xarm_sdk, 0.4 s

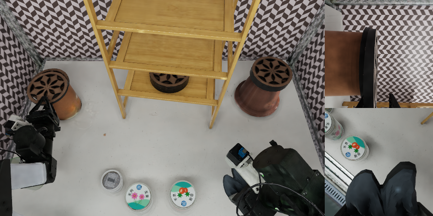R 120 -189 263, 31 28 -91, 67 -75 0, 73. L 411 382 173, 98 18 -2, 2 1 100, 27. Camera 2 -8 830, 51 1 -86, 1 -100 -1
right.set_servo_cartesian([120.1, -189.0, 262.7, -180.0, -24.7, 41.7])
right.set_gripper_position(660)
left.set_servo_cartesian([411.4, 382.4, 173.2, 91.4, 0.5, 100.5])
left.set_gripper_position(246)

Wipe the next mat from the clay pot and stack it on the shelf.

right.set_servo_cartesian([120.0, -189.1, 262.7, -180.0, -24.7, 41.7])
right.set_gripper_position(289)
left.set_servo_cartesian([411.2, 382.2, 166.8, 90.6, 0.2, 100.6])
left.set_gripper_position(0)
